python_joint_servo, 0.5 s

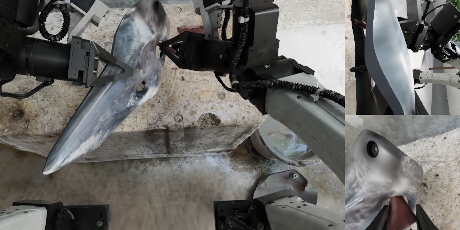R joints 14 80 47 2 -41 30, 345 -30 185, 47 79 -40, 37 -59 -72, 37. L joints -5 82 69 -64 66 6, 254 53 246, 2 -92 -39, -36 -37 86, 18. Camera 40 -20 617, 34 -2 -94, -3 -100 1
right.servo_j([0.245, 1.394, 0.812, 0.027, -0.710, 0.517])
right.gripper.move(0.037)
left.servo_j([-0.082, 1.425, 1.206, -1.111, 1.157, 0.112])
left.gripper.move(0.018)

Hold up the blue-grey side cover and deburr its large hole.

right.servo_j([0.247, 1.367, 0.775, 0.005, -0.709, 0.561])
right.gripper.move(0.000)
left.servo_j([-0.083, 1.425, 1.206, -1.115, 1.156, 0.110])
left.gripper.move(0.000)
